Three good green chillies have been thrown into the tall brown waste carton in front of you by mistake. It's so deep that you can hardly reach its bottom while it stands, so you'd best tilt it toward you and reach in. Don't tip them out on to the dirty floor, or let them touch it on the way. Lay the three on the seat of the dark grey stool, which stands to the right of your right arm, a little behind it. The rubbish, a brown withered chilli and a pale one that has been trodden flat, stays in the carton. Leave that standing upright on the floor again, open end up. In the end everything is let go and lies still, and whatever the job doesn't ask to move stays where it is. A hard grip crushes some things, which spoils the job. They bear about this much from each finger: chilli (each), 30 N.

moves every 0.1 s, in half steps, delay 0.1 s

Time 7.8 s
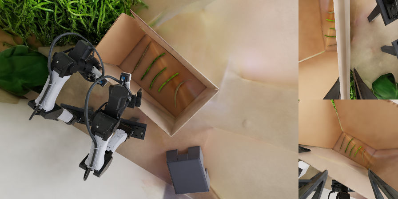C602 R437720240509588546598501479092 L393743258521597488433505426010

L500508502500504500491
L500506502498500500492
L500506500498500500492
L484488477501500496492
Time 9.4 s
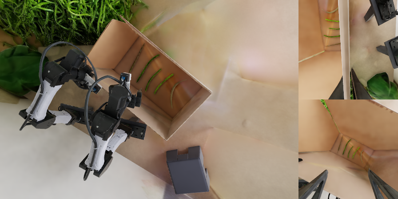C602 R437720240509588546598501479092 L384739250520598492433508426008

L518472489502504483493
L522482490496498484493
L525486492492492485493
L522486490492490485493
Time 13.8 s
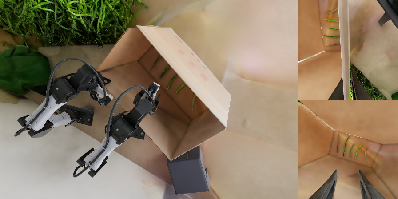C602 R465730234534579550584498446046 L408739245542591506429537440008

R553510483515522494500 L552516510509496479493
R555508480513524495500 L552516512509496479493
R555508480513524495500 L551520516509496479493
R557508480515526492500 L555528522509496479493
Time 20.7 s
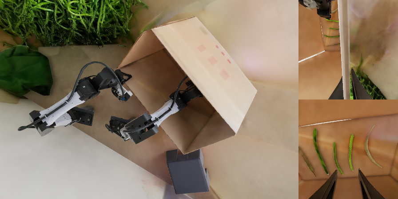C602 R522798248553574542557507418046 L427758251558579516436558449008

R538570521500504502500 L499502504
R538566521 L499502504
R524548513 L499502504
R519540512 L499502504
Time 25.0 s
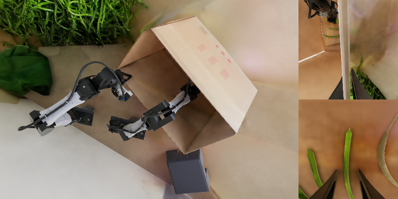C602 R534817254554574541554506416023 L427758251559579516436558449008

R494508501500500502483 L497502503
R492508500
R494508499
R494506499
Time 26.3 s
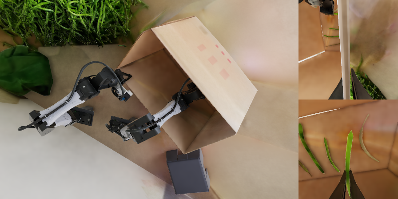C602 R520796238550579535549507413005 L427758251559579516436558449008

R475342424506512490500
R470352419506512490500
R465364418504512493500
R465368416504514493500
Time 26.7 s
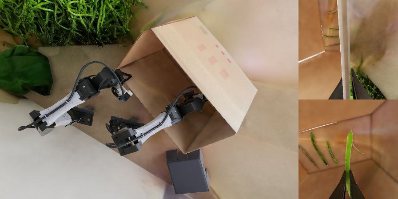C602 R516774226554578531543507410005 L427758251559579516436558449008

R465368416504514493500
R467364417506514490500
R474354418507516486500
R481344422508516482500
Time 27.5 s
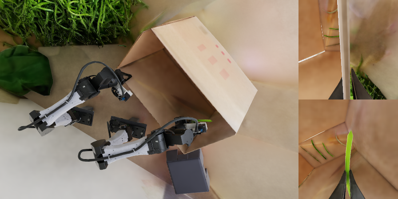C602 R507741197560578519521507403005 L427758251559579516436558449008

R489456497503496489500
R489466499502496493500
R489466499502496491500
R491464498504496491500
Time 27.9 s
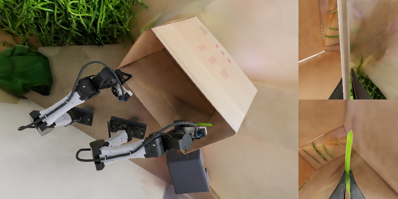C602 R507740197560578519522508403005 L427758251559579516436558449008

R493466498504498491500
R494474499502498493500
R496488501
hold
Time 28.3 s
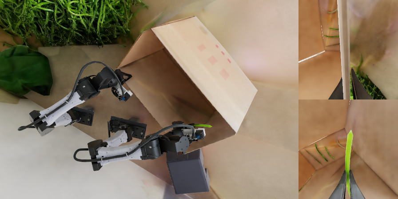C602 R506735197563575522523508403005 L427758251559579516436558449008

hold
hold
R491476463500510500500
R482450428500518502500
R485438413500522500500
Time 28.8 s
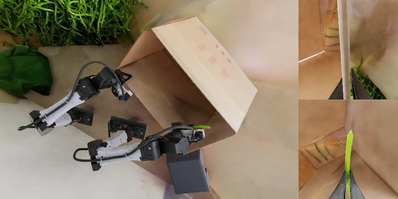C602 R504734191561577518518509402005 L427758251559579516436558449008

R490442418499520496500
R492462426500516500500
R495490423499516506500
R501504421500516510500
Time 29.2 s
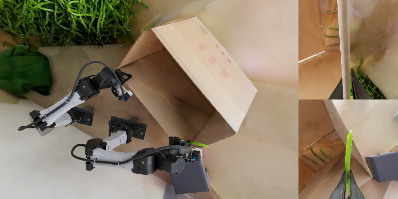C602 R502725176563577510505509401005 L427758251559579516436558449008

R504518423499516515500
R508534424500514516500
R510540425500514516500
R508542426500514516500
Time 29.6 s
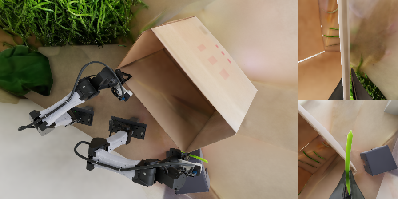C602 R502728162558581503493508401005 L427758251559579516436558449008

R508546426502512518500
R508550426502512518500
R511552427502512518500
R509556430502510518500
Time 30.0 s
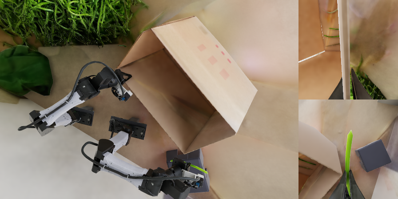C602 R502734149551586498483508402005 L427758251559579516436558449008

R508558430502510516500
R508560430502510518500
R508560430502510516500
R508562430502512516500
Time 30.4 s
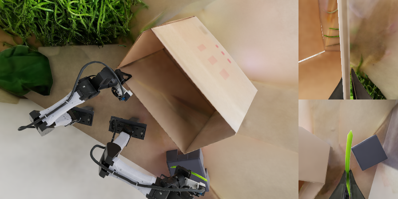C602 R503742137544590496476508403005 L427758251559579516436558449008

R505564429502512516500
R507564426502512516500
R506564424500512516500
R504566425500512516500
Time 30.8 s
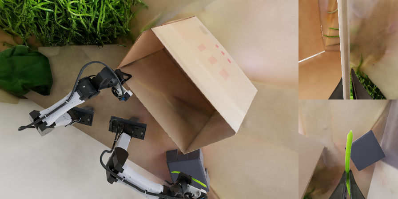C602 R503750126537593496468509406005 L427758251559579516436558449008

R502568425498512515500
R500570424498512515500
R499566428498510515500
R499552447497508511500
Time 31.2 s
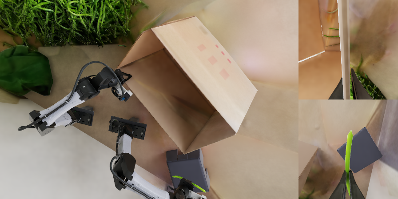C602 R503759115530595496461508408005 L427758251559579516436558449008

R499546455497506511500
R501540461496506509500
R501544461498506509500
R497544464498506509500
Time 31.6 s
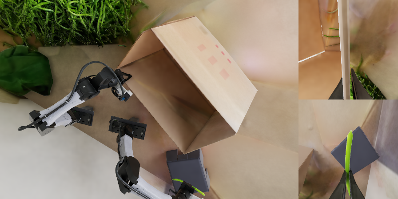C602 R503764109527596494459507409005 L427758251559579516436558449008

R500540467498504509500
R499534471498504507500
R500532475498502507500
R499532478498502507500
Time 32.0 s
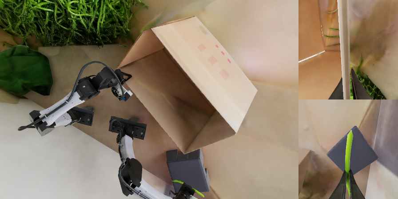C602 R503766106526596494457506410005 L427758251559579516436558449008

R500534475498504509500
R500534475498504509500
R500530482498504507500
R497528488498502507500
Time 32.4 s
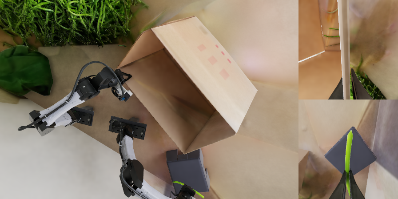C602 R503768104525597494456506410005 L427758251559579516436558449008

R498524490499502506500
R496524491499502506500
R498524492499502506500
R496524493499502506500
R499522494
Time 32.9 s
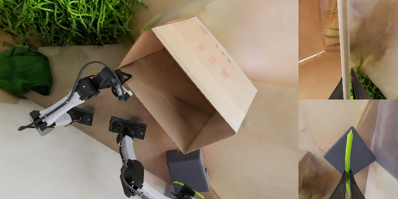C602 R503769103524597494456505411005 L427758251559579516436558449008

R499514496
R500506498
hold
hold
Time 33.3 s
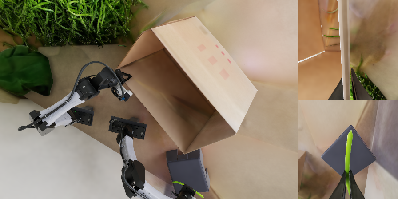C602 R503771102522597493455504411005 L427758251559579516436558449008

hold
R487528491500504500500
R475552481500510500500
R462558489505510505500
R457562494506512507500
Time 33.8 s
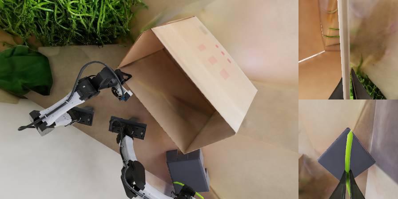C602 R501776099523597491453503412005 L427758251559579516436558449008

R469560493503512503500
R469564499505512505500
R472546505505510505500
R479542507505510505500
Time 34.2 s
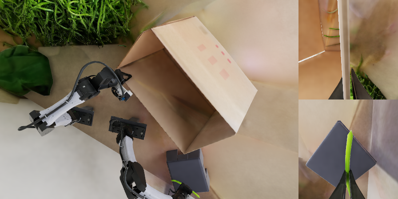C602 R499784096523597489448502414005 L427758251559579516436558449008

R483542508505510505500
R483542508505510505500
R482542511507508504500
R482538511507508504500
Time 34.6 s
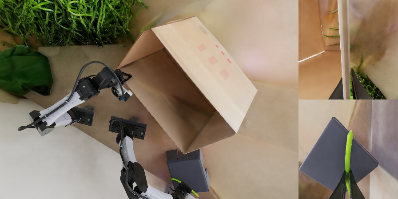C602 R498788096523597488446502416005 L427758251559579516436558449008

R482534509505508503500
R484534510505508503500
R482534511505506505500
R484530510505506505500
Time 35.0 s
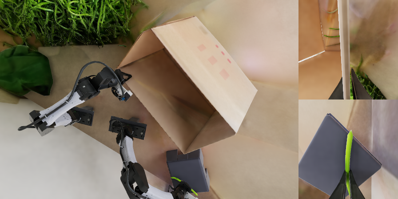C602 R498791096523596487444503417005 L427758251559579516436558449008

R484526510505504505500
R484520512505504505500
R484516512505504505500
R484516510505504505500
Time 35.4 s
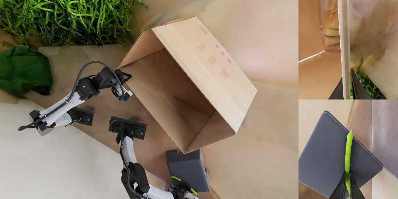C602 R498792096523597487443503418005 L427758251559579516436558449008

R486516512505504503500
R486516512505504503500
R488512509
R495504503
hold
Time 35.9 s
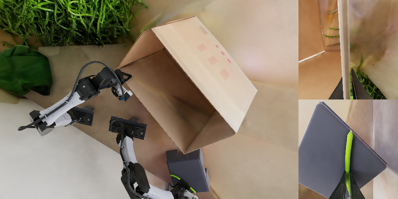C602 R496794097521597489442503419005 L427758251559579516436558449008

hold
hold
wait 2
R500498500500498500540
R500496500500498500540
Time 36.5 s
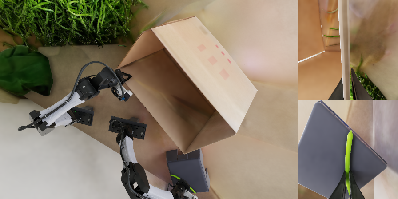C602 R496794097521597489442504419025 L427758251559579516436558449008

R497450505500498500520
R499402511
R506358525495492495500
R527322524484488483500
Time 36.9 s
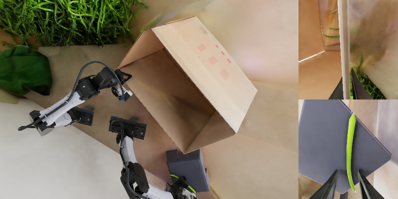C602 R491790102514599497441506419045 L427758251559579516436558449008

R530352513481490480500
R532366537483484480500
R523378567490480486500
R518372590490474486500
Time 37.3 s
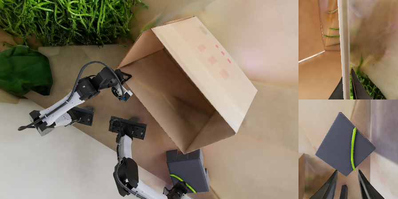C602 R492771107519598492445504417045 L427758251559579516436558449008

R522364598486472479500
R517370603488472476500
R509388611491470480500
R504418608496472484500
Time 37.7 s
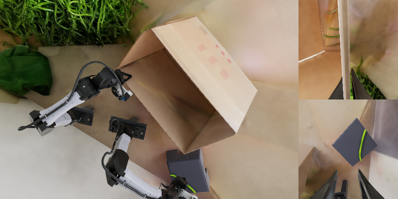C602 R493751122529595488456503410045 L427758251559579516436558449008

R503438602499474486500
R503448596499476488500
R502450598499476488500
R502452600501476485500
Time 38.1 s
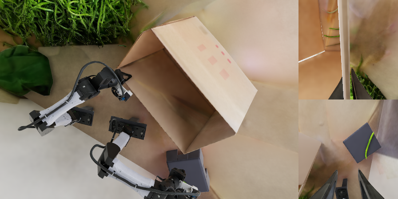C602 R493744136535593490468502405045 L427758251559579516436558449008

R500454599501476485500
R498462599501476487500
R499470603501476487500
R500476601501476489500
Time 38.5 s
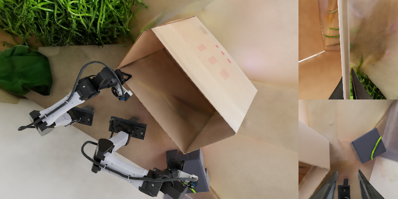C602 R493739150541591494480502402045 L427758251559579516436558449008

R504482598501476487500
R507488597501476487500
R505492596501478487500
R506500593501478489500
